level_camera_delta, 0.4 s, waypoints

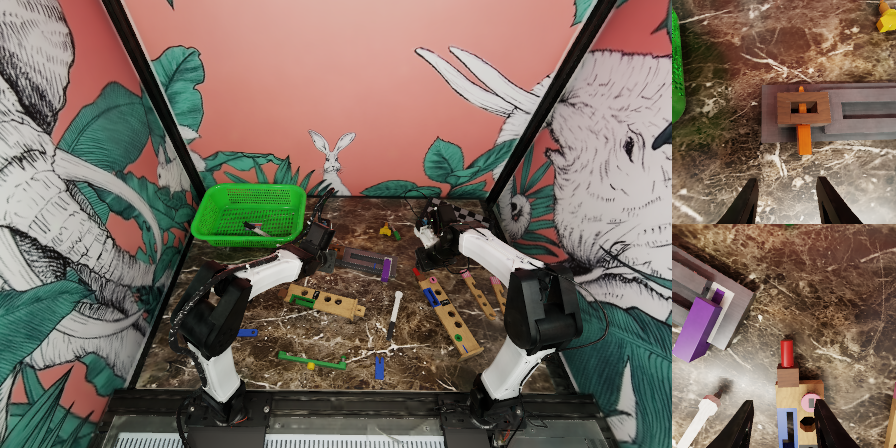R 281 784 497, -11 96 27, 96 3 28, 43. L -31 784 520, 18 79 59, 97 -3 -26, 42. Camera 879, 1 77 64, 100 -1 0

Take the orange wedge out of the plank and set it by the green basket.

R496532512496495493499 L525512505487498506500
